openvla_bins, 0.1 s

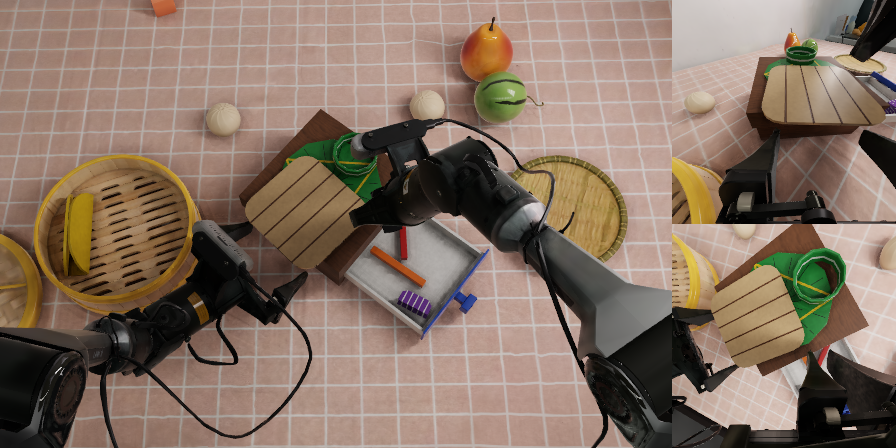R 69 -17 900, -23 17 96, 92 -29 27, 19. L -86 41 938, 64 -44 63, 71 64 -28, 99. Camera 941, -2 -38 -93

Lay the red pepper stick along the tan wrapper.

130 131 129 126 131 134 51 128 128 128 128 128 128 254
